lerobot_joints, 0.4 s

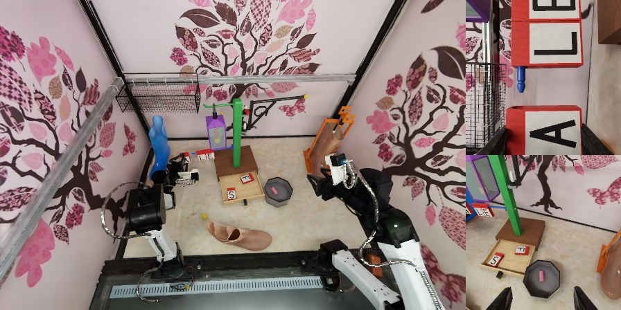R joints 12 38 63 -48 -9 -3, 217 -227 361, 85 35 -39, 38 -93 0, 54. L joints 12 103 33 71 33 87, 442 300 183, 93 -37 0, -1 -3 -100, 65. Camera -137 84 911, 64 -3 -77, -4 -100 0
{"right_j1.pos": 12.4, "right_j2.pos": 37.7, "right_j3.pos": 63.0, "right_j4.pos": -48.1, "right_j5.pos": -9.1, "right_j6.pos": -3.1, "right_grip.pos": 60, "left_j1.pos": 11.8, "left_j2.pos": 103.0, "left_j3.pos": 32.9, "left_j4.pos": 71.0, "left_j5.pos": 33.2, "left_j6.pos": 87.3, "left_grip.pos": 72}

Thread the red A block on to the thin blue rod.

{"right_j1.pos": 12.4, "right_j2.pos": 37.7, "right_j3.pos": 63.0, "right_j4.pos": -48.1, "right_j5.pos": -9.1, "right_j6.pos": -3.1, "right_grip.pos": 60, "left_j1.pos": 10.2, "left_j2.pos": 103.2, "left_j3.pos": 32.7, "left_j4.pos": 71.4, "left_j5.pos": 31.7, "left_j6.pos": 87.3, "left_grip.pos": 27}
